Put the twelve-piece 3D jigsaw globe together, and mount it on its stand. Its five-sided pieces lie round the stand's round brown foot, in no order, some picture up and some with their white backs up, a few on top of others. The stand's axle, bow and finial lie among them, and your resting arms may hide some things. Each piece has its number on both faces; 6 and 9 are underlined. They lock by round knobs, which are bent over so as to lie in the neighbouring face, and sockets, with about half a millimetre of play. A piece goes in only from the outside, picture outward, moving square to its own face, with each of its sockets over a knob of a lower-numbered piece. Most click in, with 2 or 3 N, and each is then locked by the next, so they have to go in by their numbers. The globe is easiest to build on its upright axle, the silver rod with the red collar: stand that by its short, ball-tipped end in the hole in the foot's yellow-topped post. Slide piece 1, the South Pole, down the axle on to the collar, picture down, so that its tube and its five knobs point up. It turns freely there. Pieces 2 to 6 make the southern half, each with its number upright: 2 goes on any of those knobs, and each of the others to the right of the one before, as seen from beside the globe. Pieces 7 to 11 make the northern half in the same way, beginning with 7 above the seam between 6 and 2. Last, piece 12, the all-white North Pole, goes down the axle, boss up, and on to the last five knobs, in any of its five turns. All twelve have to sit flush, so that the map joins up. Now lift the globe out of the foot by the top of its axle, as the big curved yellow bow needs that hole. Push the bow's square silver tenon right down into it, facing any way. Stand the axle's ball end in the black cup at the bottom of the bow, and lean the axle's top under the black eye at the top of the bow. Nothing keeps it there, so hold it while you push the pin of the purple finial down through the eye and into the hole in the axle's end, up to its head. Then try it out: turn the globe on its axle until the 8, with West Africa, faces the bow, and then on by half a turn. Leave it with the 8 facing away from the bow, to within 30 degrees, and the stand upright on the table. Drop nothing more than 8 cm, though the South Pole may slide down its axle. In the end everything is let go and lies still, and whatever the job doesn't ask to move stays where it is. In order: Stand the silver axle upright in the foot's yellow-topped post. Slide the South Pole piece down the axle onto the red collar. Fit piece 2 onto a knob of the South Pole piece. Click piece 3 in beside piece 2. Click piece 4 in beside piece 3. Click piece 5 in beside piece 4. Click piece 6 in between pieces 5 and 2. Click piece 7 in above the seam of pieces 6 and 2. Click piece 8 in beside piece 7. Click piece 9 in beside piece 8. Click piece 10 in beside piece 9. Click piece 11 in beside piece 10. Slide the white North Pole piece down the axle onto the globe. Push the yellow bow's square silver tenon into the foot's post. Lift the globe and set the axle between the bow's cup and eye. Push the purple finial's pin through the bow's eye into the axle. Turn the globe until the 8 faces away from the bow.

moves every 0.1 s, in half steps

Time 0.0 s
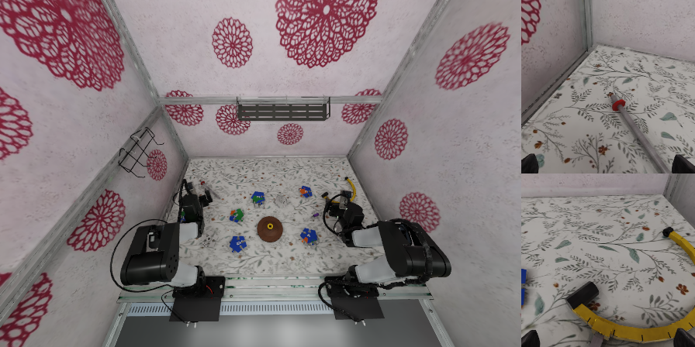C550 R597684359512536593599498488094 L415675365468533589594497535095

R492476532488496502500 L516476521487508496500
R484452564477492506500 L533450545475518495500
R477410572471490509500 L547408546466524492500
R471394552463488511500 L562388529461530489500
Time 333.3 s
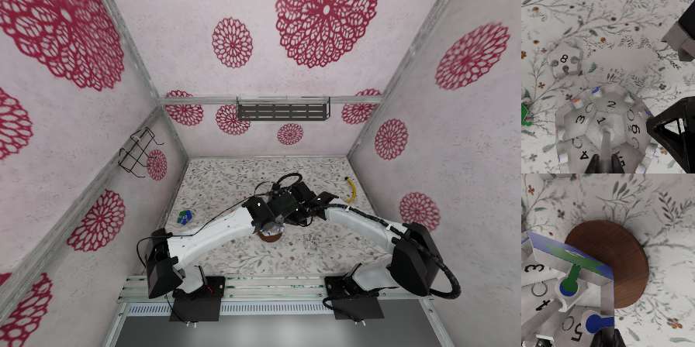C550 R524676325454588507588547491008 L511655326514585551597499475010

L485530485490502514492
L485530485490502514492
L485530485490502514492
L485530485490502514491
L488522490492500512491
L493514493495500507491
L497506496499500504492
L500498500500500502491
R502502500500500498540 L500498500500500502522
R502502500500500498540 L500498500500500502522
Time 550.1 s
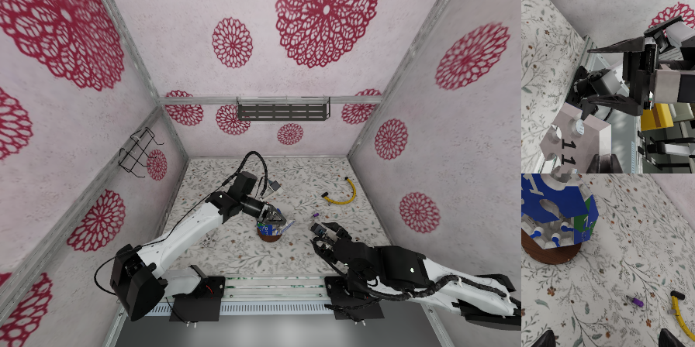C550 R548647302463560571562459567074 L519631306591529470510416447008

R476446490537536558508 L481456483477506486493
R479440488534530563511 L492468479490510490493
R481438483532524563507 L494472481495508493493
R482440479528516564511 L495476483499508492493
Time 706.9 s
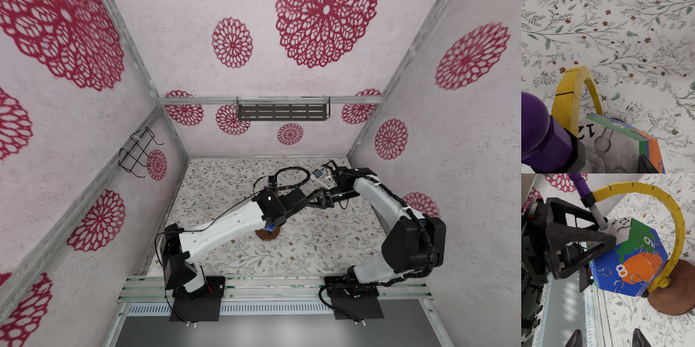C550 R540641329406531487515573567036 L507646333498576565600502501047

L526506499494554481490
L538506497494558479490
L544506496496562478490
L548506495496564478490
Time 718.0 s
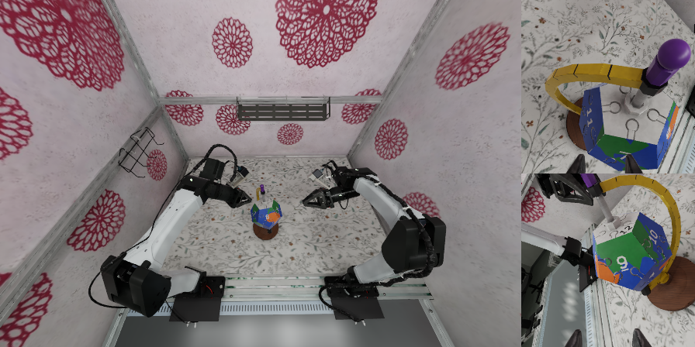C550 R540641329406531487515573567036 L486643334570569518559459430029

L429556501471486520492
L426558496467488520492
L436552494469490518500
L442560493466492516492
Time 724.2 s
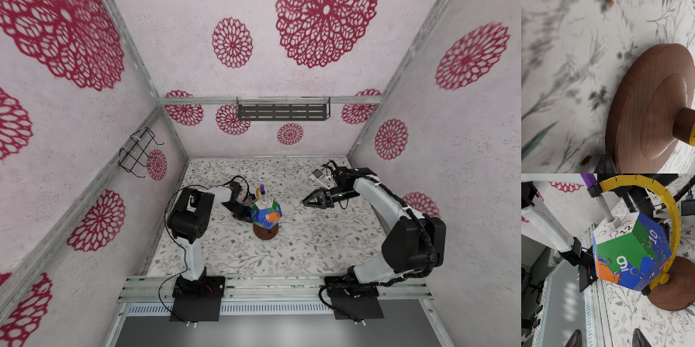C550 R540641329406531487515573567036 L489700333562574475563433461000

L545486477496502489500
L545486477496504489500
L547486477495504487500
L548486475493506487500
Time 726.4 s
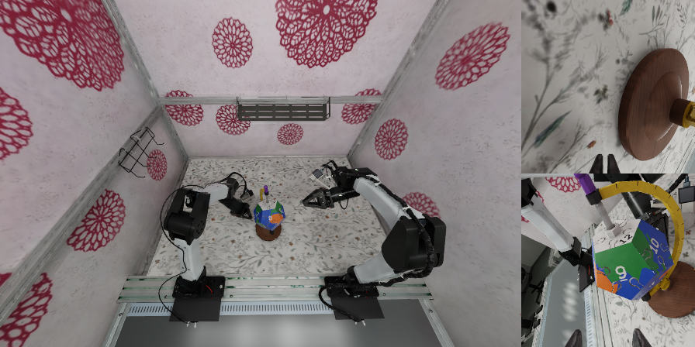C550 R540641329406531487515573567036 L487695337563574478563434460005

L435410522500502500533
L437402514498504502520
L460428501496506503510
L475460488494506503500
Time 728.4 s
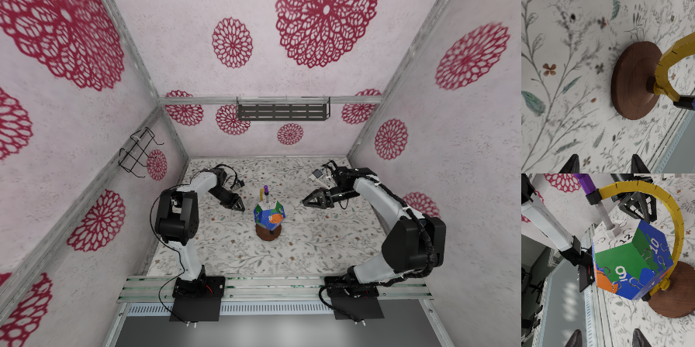C550 R540641329406531487515573567036 L476680341563574478563434460037

hold
hold
hold
hold
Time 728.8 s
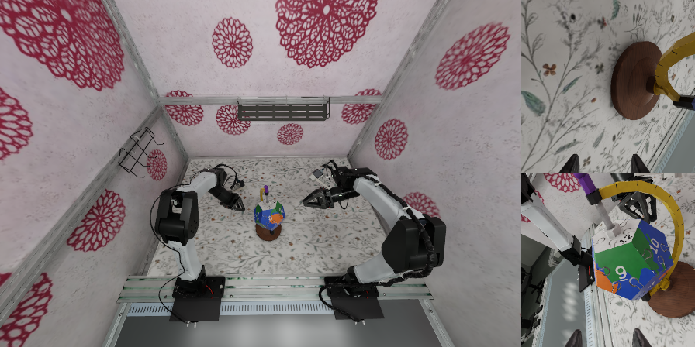C550 R540641329406531487515573567036 L476680341563574478563434460037

done
